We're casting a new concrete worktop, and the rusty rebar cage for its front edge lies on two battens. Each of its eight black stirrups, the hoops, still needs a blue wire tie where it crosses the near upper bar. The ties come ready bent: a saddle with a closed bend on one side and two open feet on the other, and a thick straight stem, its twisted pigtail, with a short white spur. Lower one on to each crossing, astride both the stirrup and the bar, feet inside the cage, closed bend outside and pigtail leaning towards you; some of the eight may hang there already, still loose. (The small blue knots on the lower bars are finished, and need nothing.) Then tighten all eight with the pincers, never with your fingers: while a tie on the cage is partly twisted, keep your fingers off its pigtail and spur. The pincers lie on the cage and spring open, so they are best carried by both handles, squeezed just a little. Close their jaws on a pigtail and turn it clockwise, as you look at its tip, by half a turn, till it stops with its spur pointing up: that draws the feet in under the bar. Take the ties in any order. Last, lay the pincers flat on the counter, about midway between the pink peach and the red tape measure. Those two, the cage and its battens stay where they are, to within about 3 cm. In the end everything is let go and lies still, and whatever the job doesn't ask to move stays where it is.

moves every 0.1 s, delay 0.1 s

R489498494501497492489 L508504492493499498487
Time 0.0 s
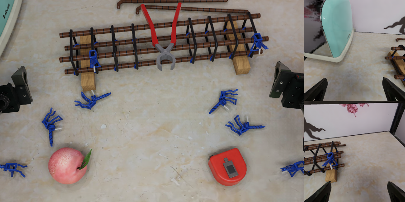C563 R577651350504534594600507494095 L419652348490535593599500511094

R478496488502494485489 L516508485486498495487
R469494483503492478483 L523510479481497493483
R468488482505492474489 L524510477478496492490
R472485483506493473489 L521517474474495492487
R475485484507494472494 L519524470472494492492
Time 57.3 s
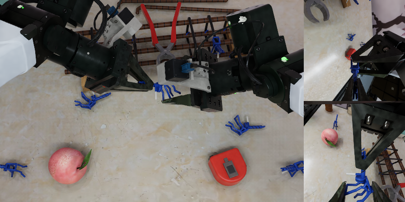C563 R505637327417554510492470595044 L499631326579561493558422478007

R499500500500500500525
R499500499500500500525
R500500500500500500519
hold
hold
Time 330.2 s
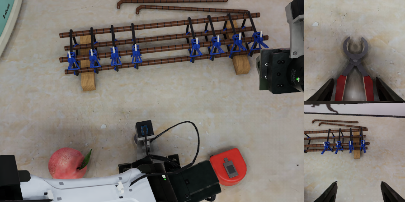C563 R557629339492570571599500512074 L499673304487581557598502520072

L501437491
L498434485
L495437480
L491458484
L488476490500499503500
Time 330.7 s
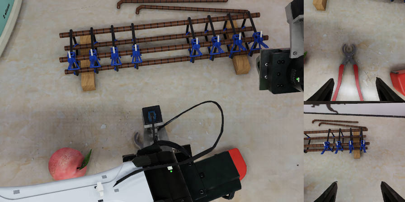C563 R557629339492570571599500512074 L503653300492581557598498517072

L486489495500498503500
L489492498
L492492499
L494492499
L495492500
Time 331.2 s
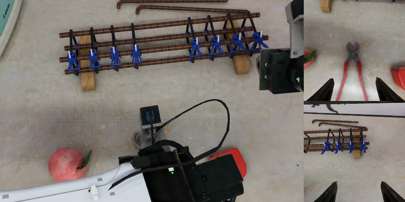C563 R557629339492570571599500512074 L500651299488582556598501519072

L496493500
L497497501
hold
L499502500
hold
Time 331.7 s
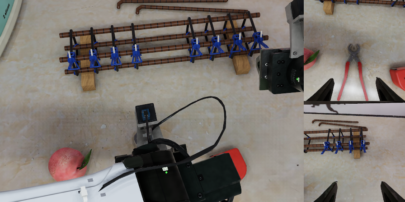C563 R557629339492570571599500512074 L499650299489581557598500519072

hold
hold
hold
hold
hold
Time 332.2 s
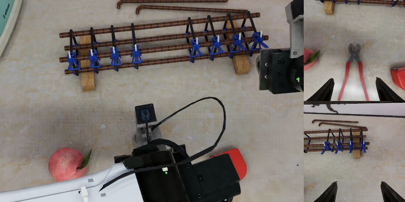C563 R557629339492570571599500512074 L499650299488581557598501519072

hold
hold
hold
hold
hold
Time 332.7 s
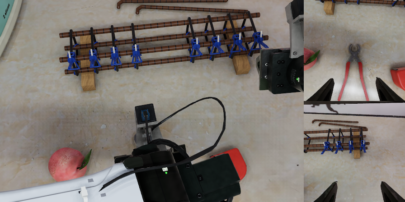C563 R557629339492570571599500512074 L499650299488581557598501519072

hold
hold
hold
hold
hold
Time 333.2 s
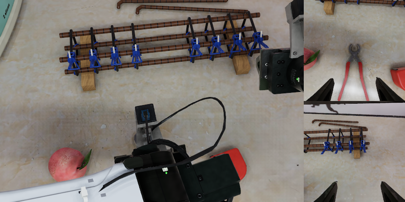C563 R557629339492570571599500512074 L499650299488581557598501519072

done
